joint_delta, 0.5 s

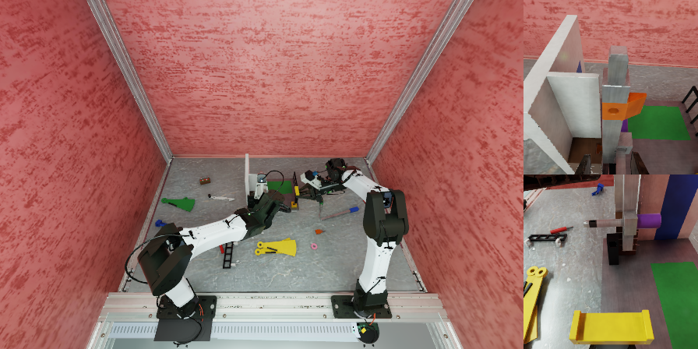R joints 6 118 89 -52 -65 -78, 391 -110 147, -3 91 -41, 100 2 -3, 18. L joints -51 93 61 -2 -48 -27, 367 50 207, 93 4 -37, 4 -100 0, 28. Camera -126 56 892, 64 -1 -77, 0 -100 1

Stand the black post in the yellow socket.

R500511487531464497482 L500500500500500500501
